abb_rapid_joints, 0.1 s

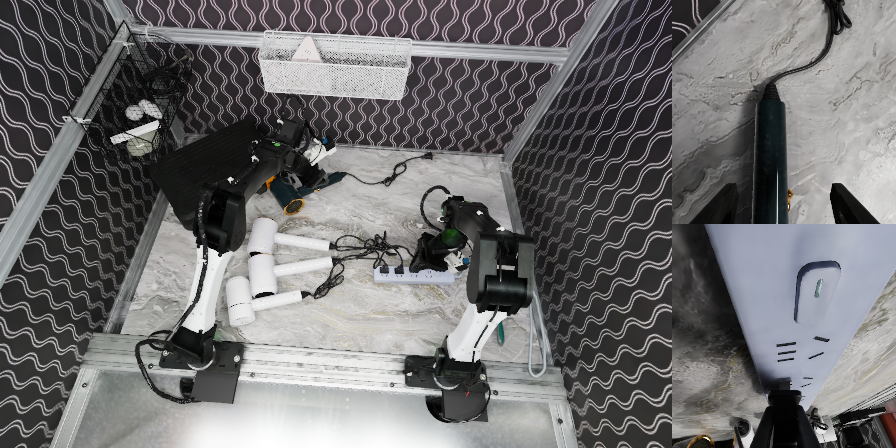R joints -1 105 65 -61 -27 87, 272 -233 53, -16 45 -88, -99 -2 16, 13. L joints -18 138 121 -40 23 29, 540 55 94, 35 -52 -78, -82 -57 2, 62. Camera -163 -30 988, 51 2 -86, 7 -100 1
T_ROB_R: MoveAbsJ [-0.6,104.8,64.7,-60.8,-27.1,87.0], vmax, fine, tool0;
T_ROB_R: g_MoveTo 13.0;
T_ROB_L: MoveAbsJ [-18.1,138.5,121.3,-40.2,23.4,29.1], vmax, fine, tool0;
T_ROB_L: g_MoveTo 62.3;

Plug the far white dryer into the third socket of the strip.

T_ROB_R: MoveAbsJ [-2.3,106.4,65.2,-62.2,-25.2,85.5], vmax, fine, tool0;
T_ROB_R: g_MoveTo 0.0;
T_ROB_L: g_MoveTo 61.6;
